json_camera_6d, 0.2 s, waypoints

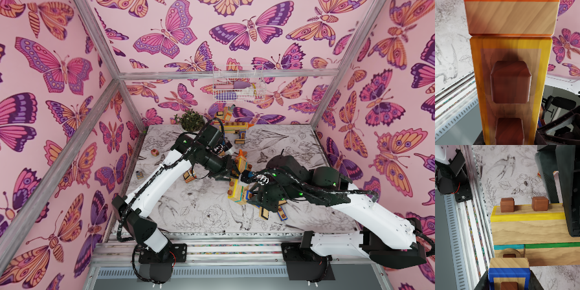R 112 173 610, -61 36 71, 27 -75 61, 31. L 69 120 670, 76 53 37, 60 -37 -71, 31. Camera 908, -2 -62 -79
{"right": {"position": [0.112, 0.173, 0.610], "rotation": [-0.749, -0.557, -0.359, 0.267, -0.749, 0.606], "gripper": 0.031}, "left": {"position": [0.069, 0.120, 0.670], "rotation": [0.238, -0.760, 0.604, 0.602, -0.372, -0.706], "gripper": 0.031}}

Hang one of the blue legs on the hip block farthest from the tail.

{"right": {"position": [0.107, 0.177, 0.617], "rotation": [-0.761, -0.544, -0.353, 0.258, -0.753, 0.605], "gripper": 0.000}, "left": {"position": [0.070, 0.120, 0.669], "rotation": [0.240, -0.758, 0.606, 0.603, -0.372, -0.705], "gripper": 0.000}}
